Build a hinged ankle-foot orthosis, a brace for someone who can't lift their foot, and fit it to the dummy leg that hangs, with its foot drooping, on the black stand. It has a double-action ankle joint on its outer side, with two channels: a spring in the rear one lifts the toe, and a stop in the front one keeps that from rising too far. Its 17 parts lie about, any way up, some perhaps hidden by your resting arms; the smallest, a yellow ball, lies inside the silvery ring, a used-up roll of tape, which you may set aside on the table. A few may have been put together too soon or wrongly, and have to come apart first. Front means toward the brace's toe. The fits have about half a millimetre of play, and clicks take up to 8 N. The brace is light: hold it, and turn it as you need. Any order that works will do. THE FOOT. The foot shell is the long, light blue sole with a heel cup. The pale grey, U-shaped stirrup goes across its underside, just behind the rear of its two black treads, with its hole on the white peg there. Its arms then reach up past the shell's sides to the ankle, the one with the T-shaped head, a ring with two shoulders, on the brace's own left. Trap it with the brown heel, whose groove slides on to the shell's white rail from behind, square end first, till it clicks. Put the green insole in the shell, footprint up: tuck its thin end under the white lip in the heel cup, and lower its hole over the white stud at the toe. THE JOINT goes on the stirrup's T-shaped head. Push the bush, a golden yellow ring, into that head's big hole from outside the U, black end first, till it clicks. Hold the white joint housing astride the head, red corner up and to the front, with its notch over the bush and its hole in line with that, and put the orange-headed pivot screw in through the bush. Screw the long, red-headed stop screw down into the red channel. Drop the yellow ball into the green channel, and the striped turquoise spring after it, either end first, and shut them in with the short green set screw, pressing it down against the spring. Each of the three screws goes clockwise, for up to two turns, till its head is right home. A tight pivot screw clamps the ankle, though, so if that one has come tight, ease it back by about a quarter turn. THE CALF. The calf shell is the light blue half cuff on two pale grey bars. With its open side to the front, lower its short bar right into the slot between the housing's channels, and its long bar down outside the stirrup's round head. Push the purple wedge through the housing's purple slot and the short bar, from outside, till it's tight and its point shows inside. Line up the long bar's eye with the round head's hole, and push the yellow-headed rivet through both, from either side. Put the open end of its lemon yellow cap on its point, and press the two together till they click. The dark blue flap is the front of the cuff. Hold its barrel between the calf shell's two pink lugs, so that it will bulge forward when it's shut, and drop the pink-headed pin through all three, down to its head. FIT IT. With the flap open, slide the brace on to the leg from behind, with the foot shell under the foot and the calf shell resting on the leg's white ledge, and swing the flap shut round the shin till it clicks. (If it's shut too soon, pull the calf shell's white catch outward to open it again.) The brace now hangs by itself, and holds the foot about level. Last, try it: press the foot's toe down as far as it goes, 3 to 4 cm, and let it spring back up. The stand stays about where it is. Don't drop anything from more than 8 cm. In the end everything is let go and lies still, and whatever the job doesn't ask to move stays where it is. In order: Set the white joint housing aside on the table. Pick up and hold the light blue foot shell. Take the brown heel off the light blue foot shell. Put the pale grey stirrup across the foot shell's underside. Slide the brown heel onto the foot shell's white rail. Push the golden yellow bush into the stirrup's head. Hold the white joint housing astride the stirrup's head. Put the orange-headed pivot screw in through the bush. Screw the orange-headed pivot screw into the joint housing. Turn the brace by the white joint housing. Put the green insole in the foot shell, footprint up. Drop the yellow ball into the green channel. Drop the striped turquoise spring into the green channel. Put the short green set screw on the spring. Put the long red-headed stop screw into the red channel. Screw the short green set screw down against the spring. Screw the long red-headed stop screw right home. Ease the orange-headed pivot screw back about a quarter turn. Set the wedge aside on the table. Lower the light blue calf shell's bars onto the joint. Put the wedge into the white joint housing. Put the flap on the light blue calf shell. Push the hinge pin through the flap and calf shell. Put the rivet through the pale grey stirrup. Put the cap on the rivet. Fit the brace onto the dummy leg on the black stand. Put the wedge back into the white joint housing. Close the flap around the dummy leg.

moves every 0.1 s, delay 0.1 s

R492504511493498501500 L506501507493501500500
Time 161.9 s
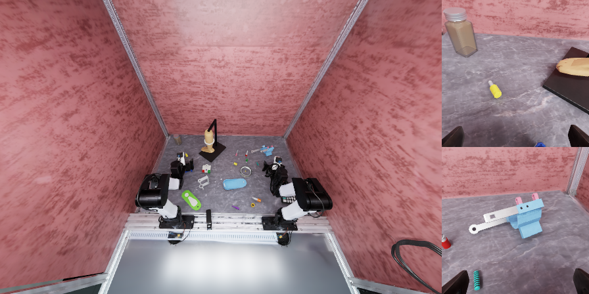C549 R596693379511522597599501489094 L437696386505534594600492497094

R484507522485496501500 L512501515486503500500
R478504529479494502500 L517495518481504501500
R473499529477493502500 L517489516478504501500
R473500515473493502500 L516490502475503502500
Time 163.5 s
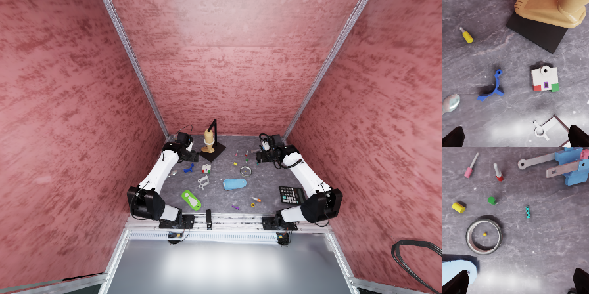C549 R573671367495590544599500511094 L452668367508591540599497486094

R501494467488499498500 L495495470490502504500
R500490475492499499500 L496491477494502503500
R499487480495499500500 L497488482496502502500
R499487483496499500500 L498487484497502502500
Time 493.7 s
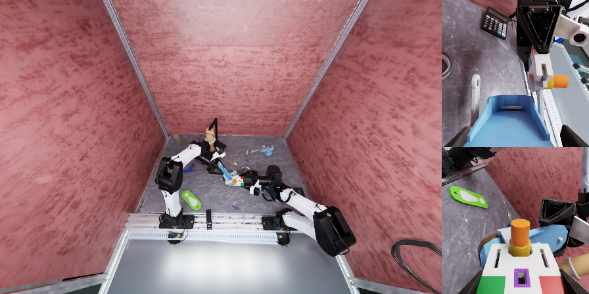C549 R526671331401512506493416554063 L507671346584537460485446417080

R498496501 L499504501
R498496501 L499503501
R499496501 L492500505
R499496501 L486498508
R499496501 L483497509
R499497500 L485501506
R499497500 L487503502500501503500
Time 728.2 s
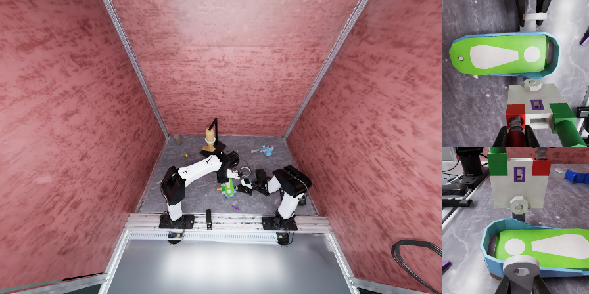C549 R525708332403522492492499600018 L506687336505600498484499401016

L495500500504587501490
L496500501504587501490
L496500501504573501490
L496500502503559501490
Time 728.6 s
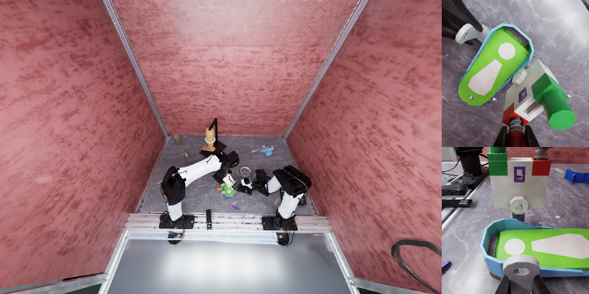C549 R525708332403522492492499600018 L505687335505600497417502444016

L496500502503538502490
L497500502502522502490
L497500502502511502490
L497500502501505502490
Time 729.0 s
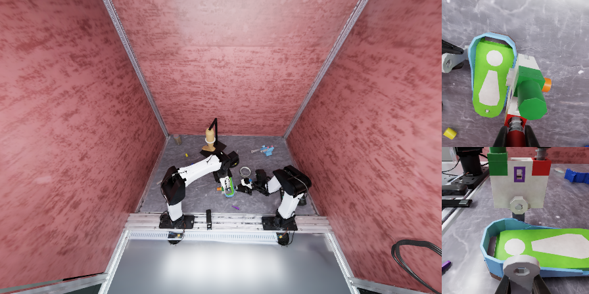C549 R525708332403522492492499600018 L505687335504600497404503471016

L497500503
L497500503
L497500502
L497500502
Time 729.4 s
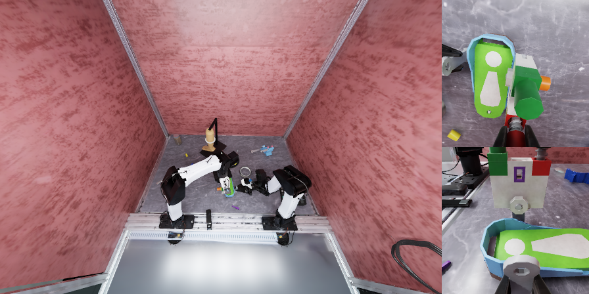C549 R525708332403522492492499600018 L505687335504600497404503474016

L497500502
L498500501
hold
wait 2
L498499501
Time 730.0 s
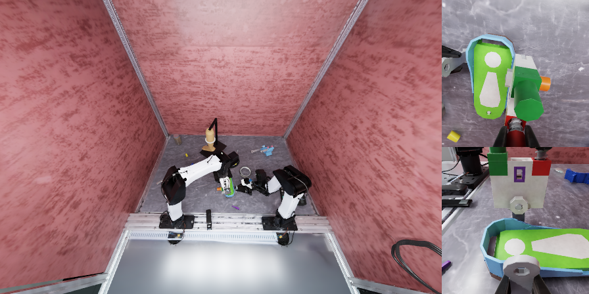C549 R525708332403522492492499600018 L505687335503600497403502474016

L499499501
hold
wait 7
L499500501501500500519
L499499501501500500519
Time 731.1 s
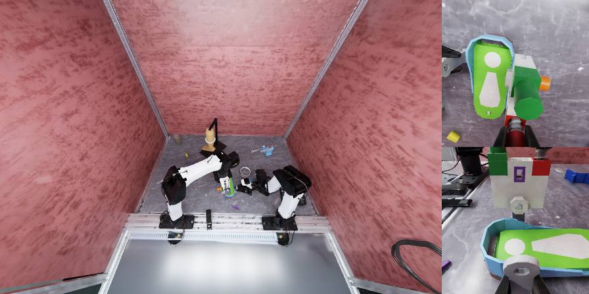C549 R525708332403522492492499600018 L505687335502600497403502474018

L500499500500500499516
L504499497498500497500
L505499496498500496500
L505499496498500496500
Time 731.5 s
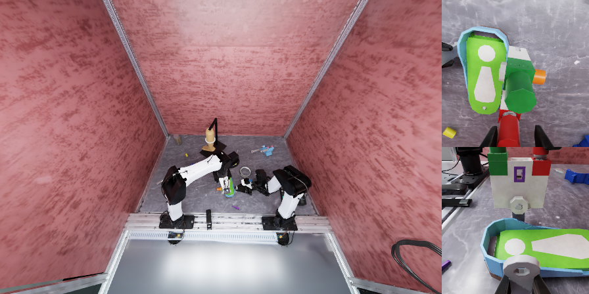C549 R525708332403522492492499600018 L503687336499600500403499474034

L505499496498500496500
L504499497498500497500
L503500498498482498500
L502500499499465498500
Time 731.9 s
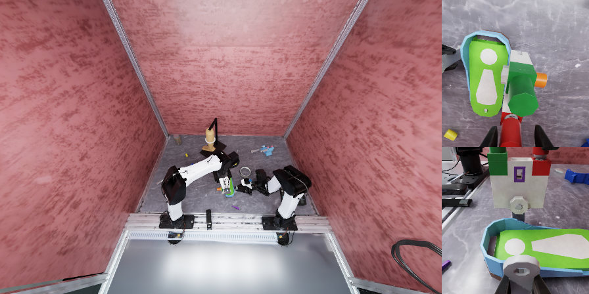C549 R525708332403522492492499600018 L504687335501600498404500471034

L501500500498444499500
L501500501498431500500
L500500500498422500500
L500500500498417501500
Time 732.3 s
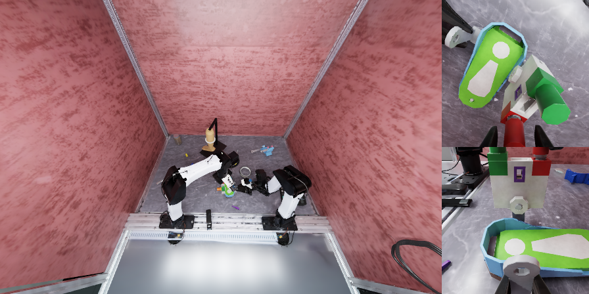C549 R525708332403522492492499600018 L505687335503600497435500424034

L500500500497415501500
L500500500497414501500
L500500500497413501500
L499500501498413501500
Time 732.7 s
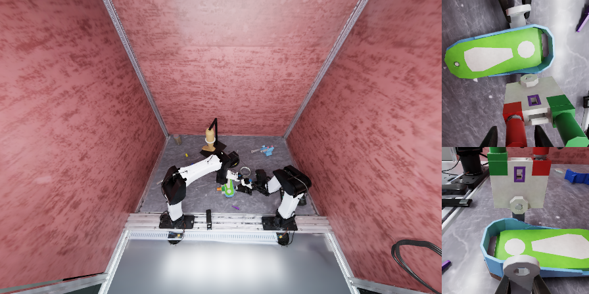C549 R525708332403522492492499600018 L505687336503600498510497401034

L499500501498413501500
L499500501498413502500
L499500501498413502500
L498500501498413502500
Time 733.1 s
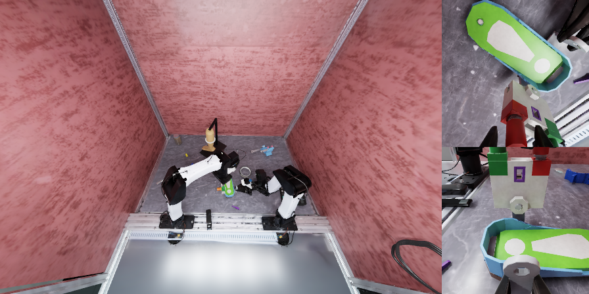C549 R525708332403522492492499600018 L505687336503600498580496441034

L498500502498413502500
L498500502498413502500
L498500502498413502500
L498500502498412502500
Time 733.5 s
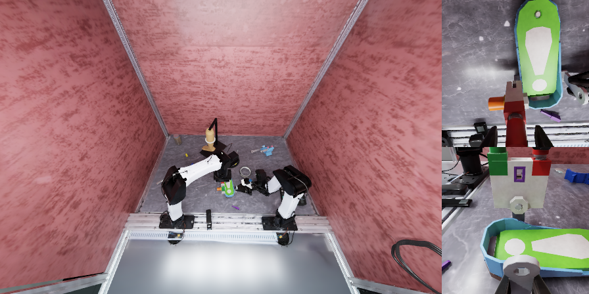C549 R525708332403522492492499600018 L504687336503600497598497519034

L498500502499419502500
L497500502499425503500
L497500502500448502466
L497500502500468502466
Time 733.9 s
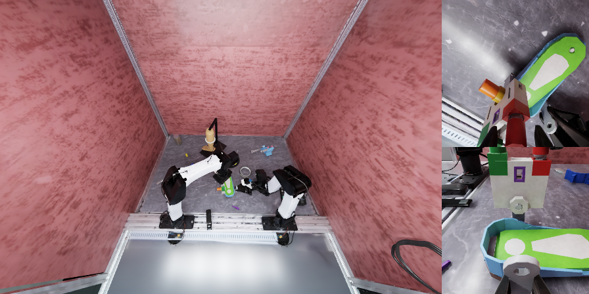C549 R525708332403522492492499600018 L505687336503600498562500579016

L496500501501483502484
L496500501501491502484
L496500501501495502484
L496500501501498502490
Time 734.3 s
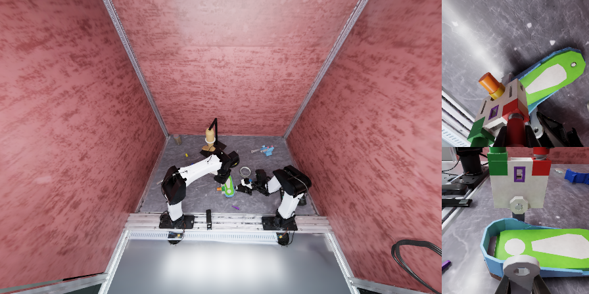C549 R525708332403522492492499600018 L505687336503600498550500586016

L496500500
L497500500
L497500500
L497502500
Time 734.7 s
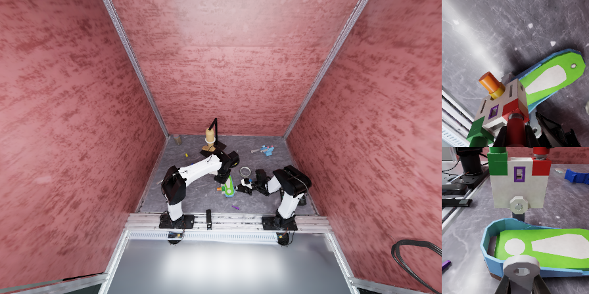C549 R525708332403522492492499600018 L505687336503600498549500587016

L497503500
L497503500
L497503500
L497503500
L497503500
L497503500
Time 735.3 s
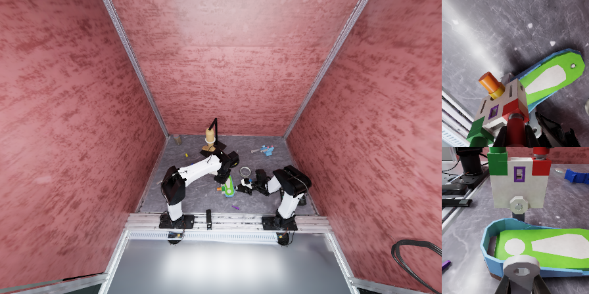C549 R525708332403522492492499600018 L505687336504600498549500587016

L497503500
L497503500
L497503500
L497503500
L497502500
L497502500
L498502500
L498502500
L498502500
L497502500
L498502500
L498502500
L498502500
L498502500501524501490
L498502500502547501490
L498502500503567501490
L498502500503577501490
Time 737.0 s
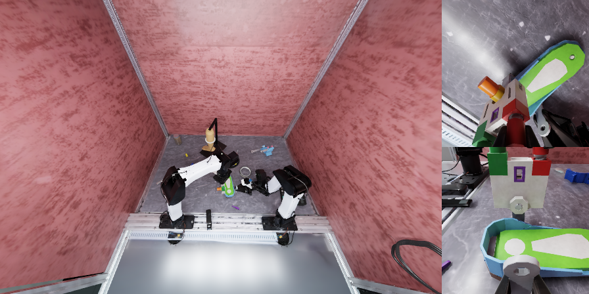C549 R525708332403522492492499600018 L504687336504600499574498567016

L498502501503582500490
L499502501504585500490
L499501502504586500490
L500501502504587499490
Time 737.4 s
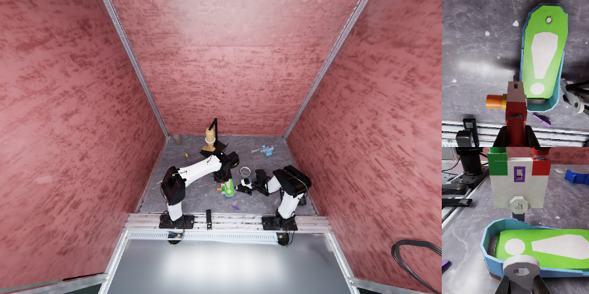C549 R525708332403522492492498600018 L504687336503600499600497494016

L500501502503588499490
L501501502503588499490
L502501501503588498490
L502501501502587498490
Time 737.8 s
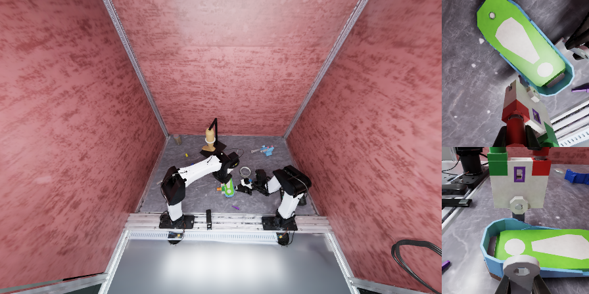C549 R525708332403522492492498600018 L504688336502600499562498422016

L502501501502587498490
L503500500502587498490
L503500500501587498490
L503500499501587498490
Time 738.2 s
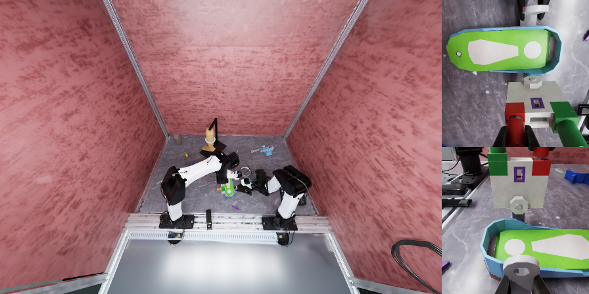C549 R524708332403522492492499600018 L504688336502600500484500401016

L503500499500587498490
L503500498500587498490
L503499498500573498490
L503499497499559498490
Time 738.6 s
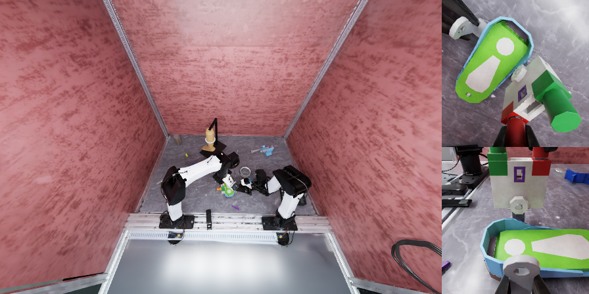C549 R524708332403522492492499600018 L504688336502600500417501444016

L502499497498538498490
L502499497498522498490
L502499497497511498490
L502499497497505498490
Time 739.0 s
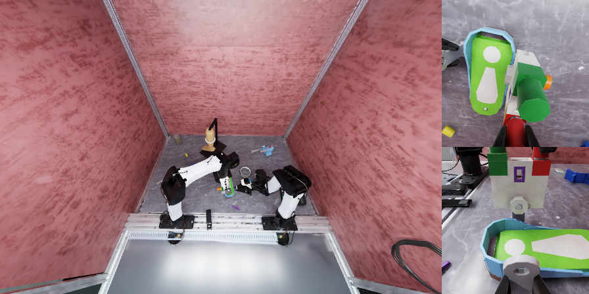C549 R524708332403522492492499600018 L504688336502600500404502472016

L502499497497502498490
L502499497497501498490
L502499497497500498490
L502499497497499498490
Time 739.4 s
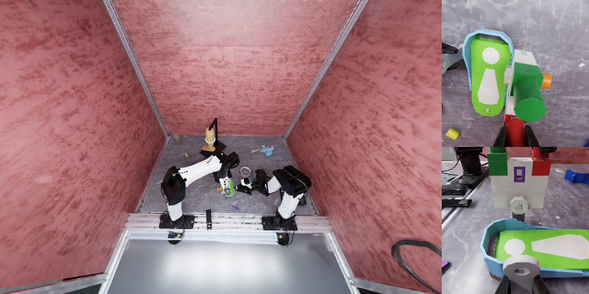C549 R524708332403522492492499600018 L504688336502600500403502474016

L501499497497499498490
L501499498
L501499498
L501499498
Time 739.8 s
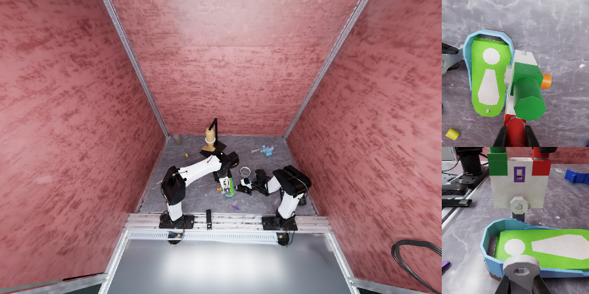C549 R524708332403522492492499600018 L504688336503600499404502474016

L501499498
L501499498
L501499498
L501499498
L501499498
L501499498
L501499498
L501499498
L501499498
L501499498
L501499498
L501499498
hold
L501499499500500500519
L501499499500500500519
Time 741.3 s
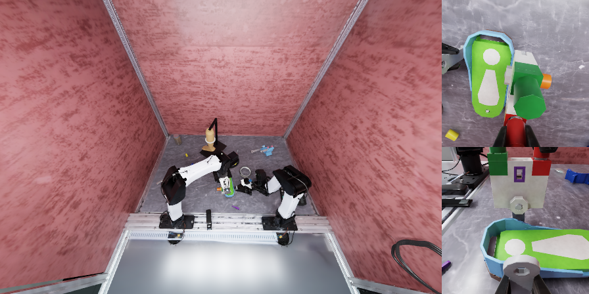C549 R524708332403522492491499600018 L504688335503600498404502474018

L501499500500500500516
L507499506504500497500
L507500507504500497500
L507500507504500498500
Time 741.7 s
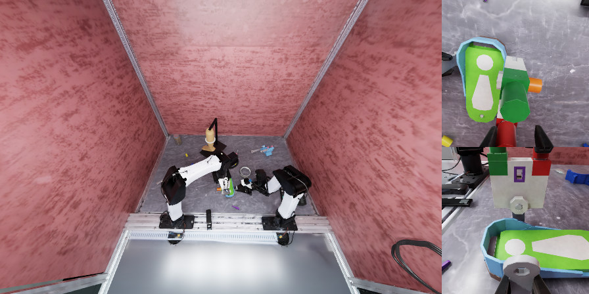C549 R524708332403522492491498600018 L503688334500600495404499473034

L506500507504500498500
L506500507504500498500
L505500507503482498500
L504500506502465499500
L502500504500445500500
L500500503499431501500
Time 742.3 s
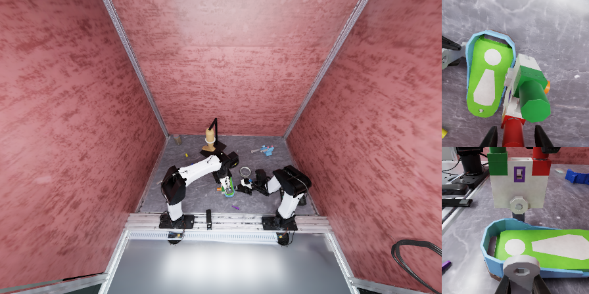C549 R524708332403522492491499600018 L504688335503600496413501450034

L500500502499422502500
L500500502498418502500
L499500502498416502500
L499500502498414502500
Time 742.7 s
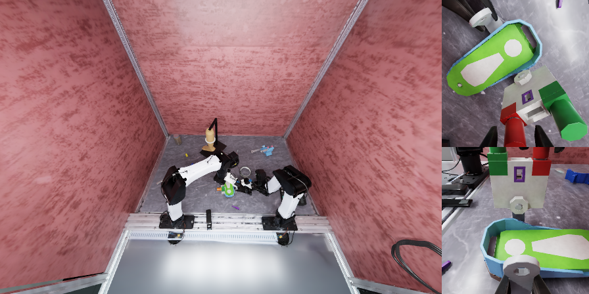C549 R524708332403522492492499600018 L505688335503600497471498404034

L499500502498414502500
L499500502498413502500
L499500502498413502500
L499500502498413502500
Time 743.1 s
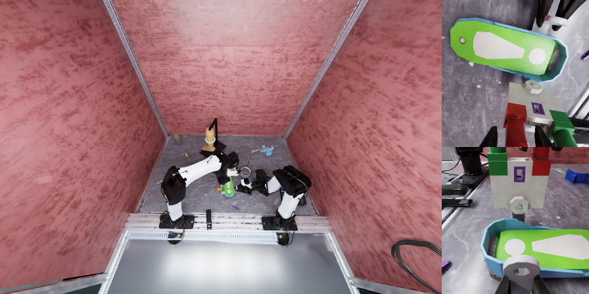C549 R524708332403522492492499600018 L505688336503600498551496414034

L499500502498413502500
L499500502498414502500
L499500502498413502500
L499500502498413501500
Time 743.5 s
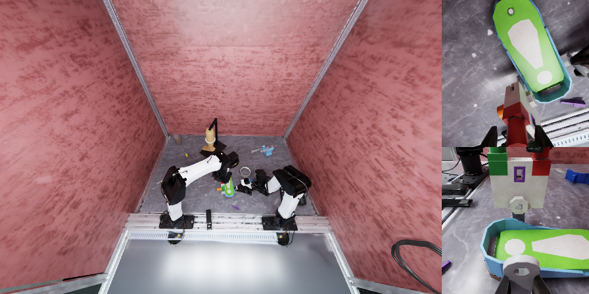C549 R524708332403522492492499600018 L504688336503600498598497479034

L500500502498413501500
L500500502498413501500
L499500501498420501500
L499500501498426501500
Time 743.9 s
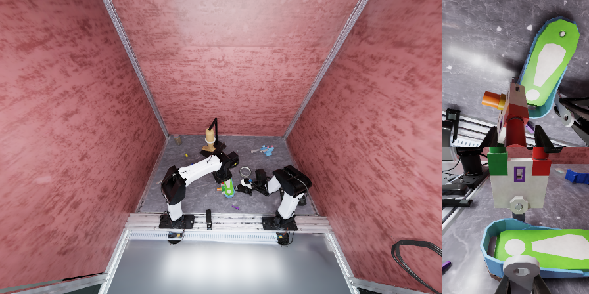C549 R524708332403522492492499600018 L504688336503600499582499557034

L499500501498449501466
L498500500499468501466
L498500500500484501485
L499500500500492501485
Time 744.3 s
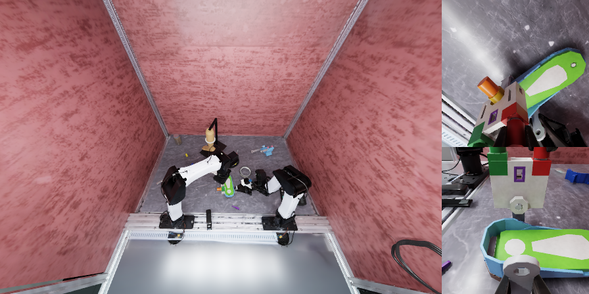C549 R524708332403522492492499600018 L504688336503600498552500585016

L498500500500496501485
hold
hold
hold
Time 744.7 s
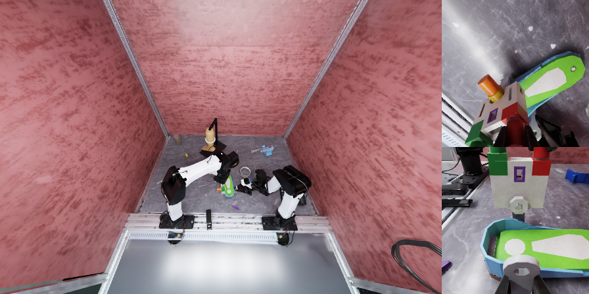C549 R524708332403522492492499600018 L504688336503600498549500587016

hold
L499501500
L499502500
L499502500
L499502500
L499502500
L499502500
L499502500
L499502500
L499502500
L499502500
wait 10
L499501500501518500490
L499501500501535500490
L499501500502549500490
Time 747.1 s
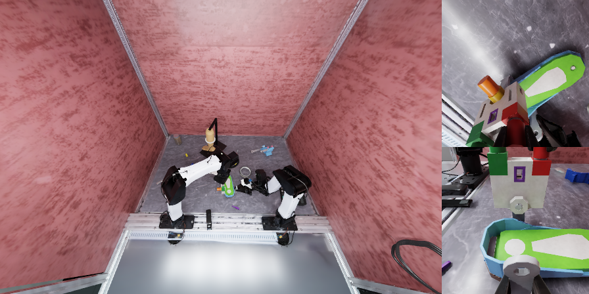C549 R525708332403522492492499600018 L504688336503600499559499581016

L499501500502556500490
L499501500502560500490
L499501500503562500490
L499501500503563500490
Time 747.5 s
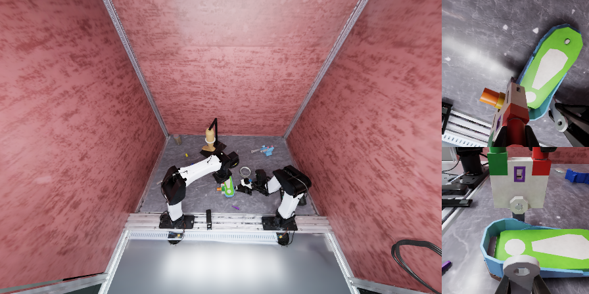C549 R525708332403522492492499600018 L504688336503600499592498539016

L499501501503563500490
L499501501503564499490
L499501501503564499490
L499501501503564499490
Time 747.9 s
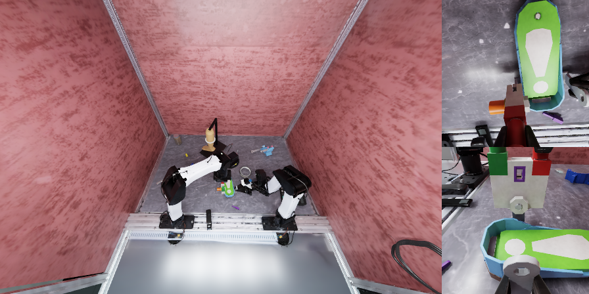C549 R525708332403522492492498600018 L504688336503600499598497481016

L499501501503564499490
L499500501503564499490
L499500501503564499490
L500500500502564499490
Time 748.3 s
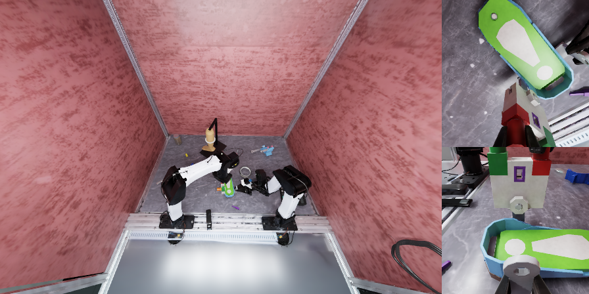C549 R525708332403522492492498600018 L505688336503600499570497428016

L500500500502564499490
L500500500502564499490
L500500500502564499490
L500500500502564499490
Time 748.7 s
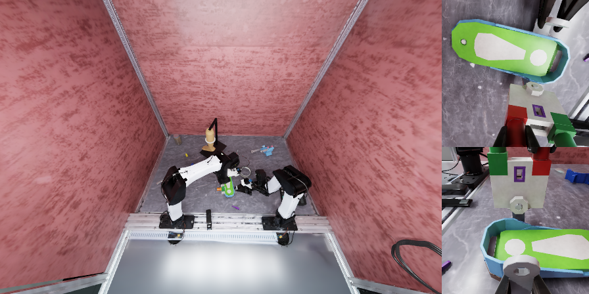C549 R525708332403522492492499600018 L505688336503600499516499401016

L500500499501564499490
L500500499501564499490
L500500499501564499490
L500500499501564499490
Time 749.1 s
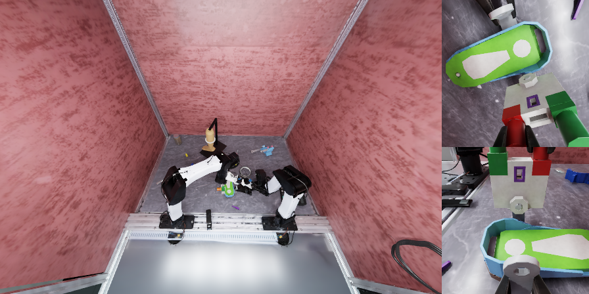C549 R525708332403522492492499600018 L505688335503600499457500410016

L500500499501564499490
L500500499501564499490
L500500500500500500490
L500500500500500500490
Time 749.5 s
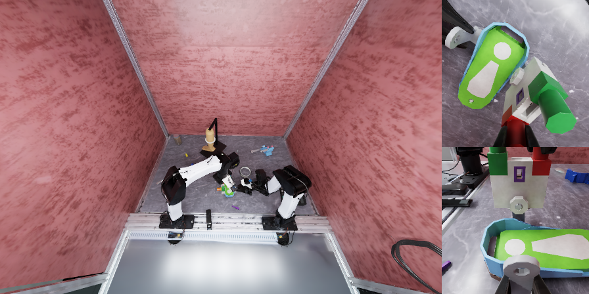C549 R525708332403522492492499600018 L505688335503600498420501441016

L500500500500494500490
hold
hold
L499500501500499500514
L499500501500499500512
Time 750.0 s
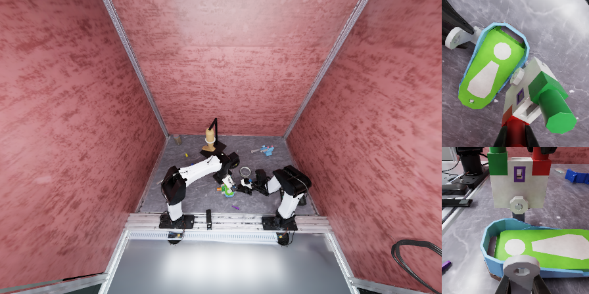C549 R525708332403522492492499600018 L505688335503600498423501437016

L499500501500499500511
L503497500
L504496500
L504496499
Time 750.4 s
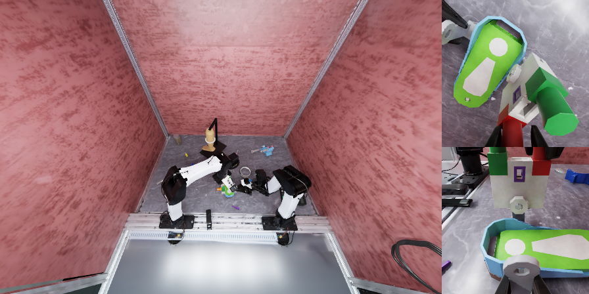C549 R525708332403522492492498600018 L504689335500600499423500437027

L504496499
L504496499
L504483499500499497500
L503470499501499496500
L500462496506494493505
L495462491509489490505
L491463488512484488500
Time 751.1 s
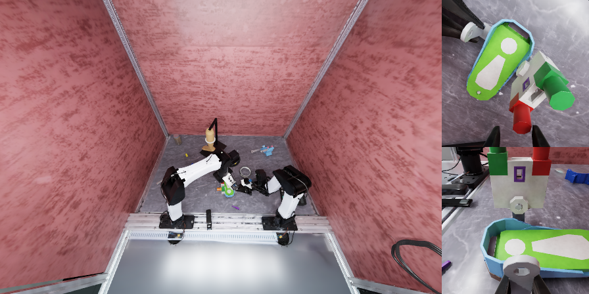C549 R525708332403522492492498600018 L505681336506600503426507433031

L491464488515482486500
L493471492517481486500
L495478496517480485500
L495486499517479484500
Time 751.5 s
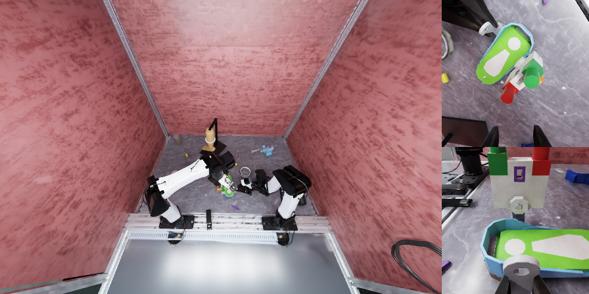C549 R525708332403522492492498600018 L501672330517597517438524425032

L496491501517478482500
L496504503516478479500
L497513505515478477500
L499523506514479475500
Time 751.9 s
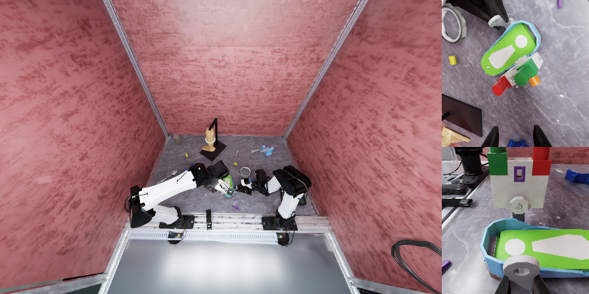C549 R525708332403522492492498600018 L496676325526592530456539419032

L503525508514480473500
L508513510512484477500
L510508512512485476500
L512504512512486476500
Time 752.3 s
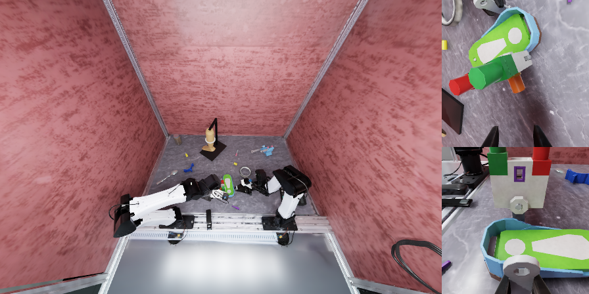C549 R525708332403522492492498600018 L493687324534585540475549417032

L507509509511487478500
L508502510510489482500
L510497511509490482500
L510495511509491483500
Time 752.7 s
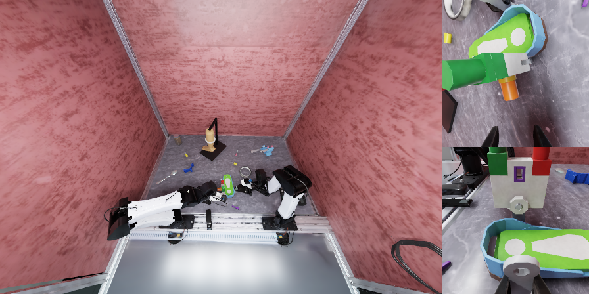C549 R525708332403522492492499600018 L492694323540579547488555417032

L507497509508491485500
L506496509508492486500
L506494509508493487500
L505494509508493488500
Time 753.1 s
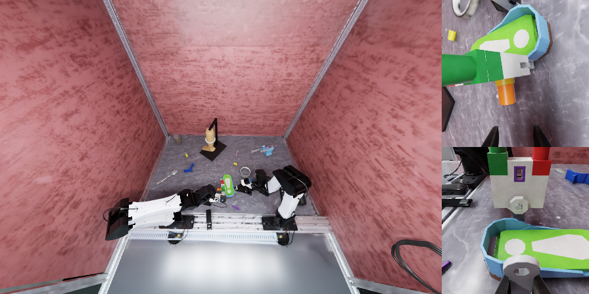C549 R525708332403522492492499600018 L492698323543575550496558418032

L506494508507493488500
L505495508507493488500
L505492508507494489500
L506489508506495491500
